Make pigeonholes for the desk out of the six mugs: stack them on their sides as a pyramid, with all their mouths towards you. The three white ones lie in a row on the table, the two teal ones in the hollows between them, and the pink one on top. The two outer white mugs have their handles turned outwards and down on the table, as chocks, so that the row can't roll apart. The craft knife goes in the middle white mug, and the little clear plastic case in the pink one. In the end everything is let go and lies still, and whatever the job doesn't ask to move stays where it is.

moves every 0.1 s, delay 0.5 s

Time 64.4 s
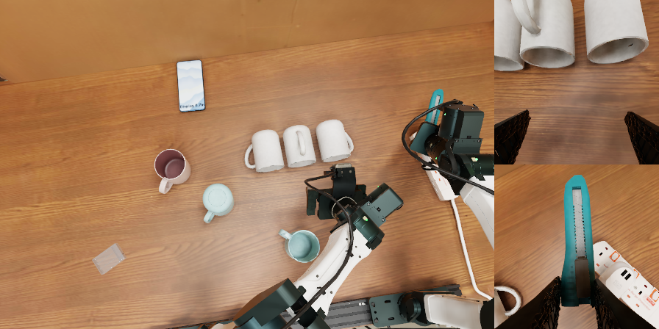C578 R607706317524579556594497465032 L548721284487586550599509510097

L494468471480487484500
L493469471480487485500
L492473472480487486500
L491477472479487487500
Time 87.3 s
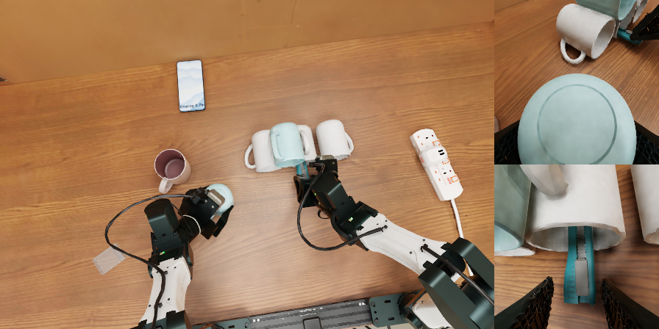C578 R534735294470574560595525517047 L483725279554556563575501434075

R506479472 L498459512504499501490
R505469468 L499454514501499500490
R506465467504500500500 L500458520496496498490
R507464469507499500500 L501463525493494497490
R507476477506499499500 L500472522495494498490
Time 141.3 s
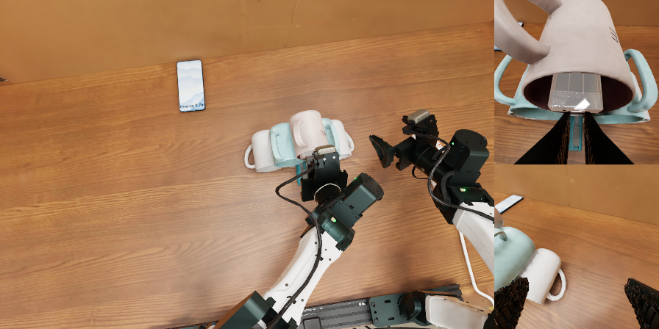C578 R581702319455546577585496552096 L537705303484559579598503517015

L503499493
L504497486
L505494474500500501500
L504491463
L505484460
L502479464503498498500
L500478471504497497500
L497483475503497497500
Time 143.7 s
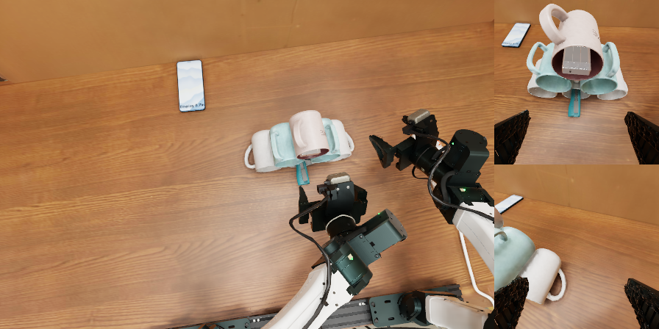C578 R581702319455546577585496552096 L541694285486559579599502517097

L499504499
L499503499
L500502500
hold
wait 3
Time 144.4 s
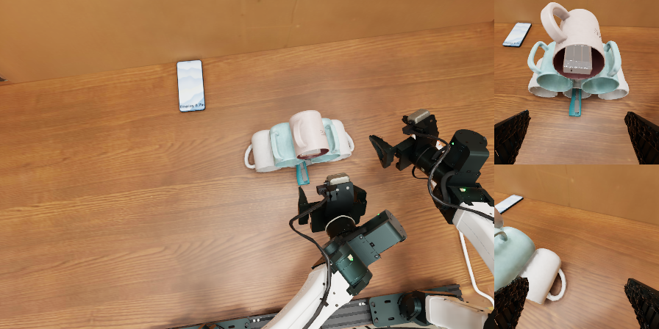C578 R581702319455546577585496552096 L540695285485559579599502517097

hold
hold
hold
hold
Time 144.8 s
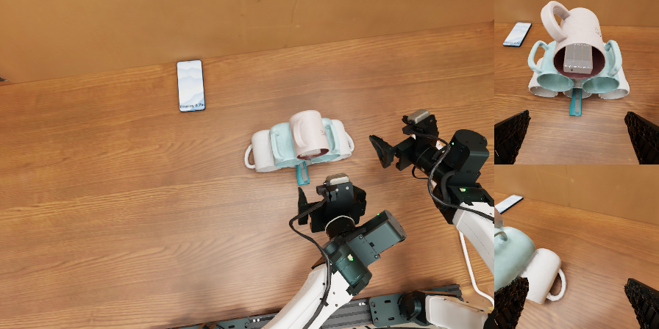C578 R581702319455546577585496552096 L540695285485559579599502517097

hold
hold
hold
hold
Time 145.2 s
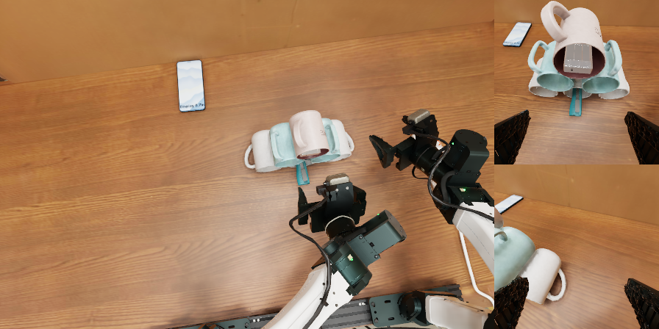C578 R581702319455546577585496552096 L540695285485559579599502517097

done
